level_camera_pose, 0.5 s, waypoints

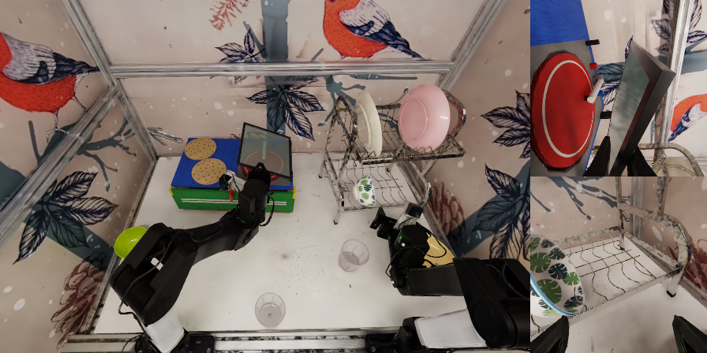R 423 687 402, 32 24 92, 94 7 -35, 90. L -21 566 507, 6 7 100, 13 -99 6, 15. Camera 797, -1 77 64, 100 1 0
R606672351532524592594507465090 L495641377506507600513401506015

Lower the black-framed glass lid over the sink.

L491652376505517598500402517014
